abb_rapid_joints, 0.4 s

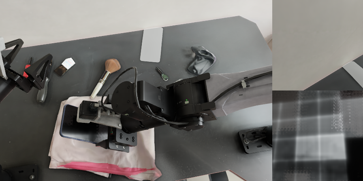R joints 81 102 72 -11 -1 0, 71 94 147, 10 74 -66, 99 -15 -2, 76. L joints -27 43 16 26 12 -1, 265 231 231, 78 -63 -4, -63 -78 2, 91. Camera -80 32 667, 42 -7 -91, -16 -99 0
T_ROB_R: MoveAbsJ [81.2,101.6,72.3,-11.5,-0.5,0.1], vmax, fine, tool0;
T_ROB_R: g_MoveTo 76.4;
T_ROB_L: MoveAbsJ [-27.1,43.0,15.8,26.1,12.5,-1.4], vmax, fine, tool0;
T_ROB_L: g_MoveTo 91.2;

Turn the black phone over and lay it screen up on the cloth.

T_ROB_R: MoveAbsJ [80.3,127.6,111.3,-58.9,0.8,2.4], vmax, fine, tool0;
T_ROB_R: g_MoveTo 62.1;
T_ROB_L: MoveAbsJ [-14.7,54.4,20.4,34.0,24.1,-0.9], vmax, fine, tool0;
T_ROB_L: g_MoveTo 92.0;
